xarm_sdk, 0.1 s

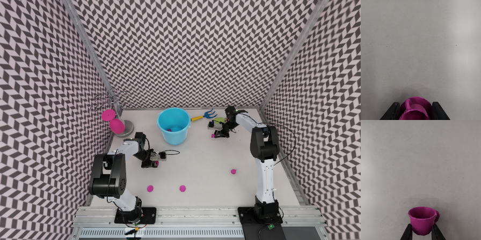R 455 -156 46, 2 52 -86, 100 -8 -3, 21. L 259 230 45, 0 -43 -90, -100 0 0, 34. Camera -102 65 887, 64 2 -77, 0 -100 -2
right.set_servo_cartesian([454.9, -156.3, 46.2, -178.2, -31.0, 84.6])
right.set_gripper_position(196)
left.set_servo_cartesian([259.0, 229.9, 45.4, 179.7, -25.6, -89.6])
left.set_gripper_position(313)

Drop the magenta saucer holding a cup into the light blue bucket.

right.set_servo_cartesian([442.4, -145.2, 54.5, -179.3, -34.1, 80.8])
right.set_gripper_position(138)
left.set_servo_cartesian([272.1, 222.2, 71.8, 179.5, -25.6, -85.6])
left.set_gripper_position(247)
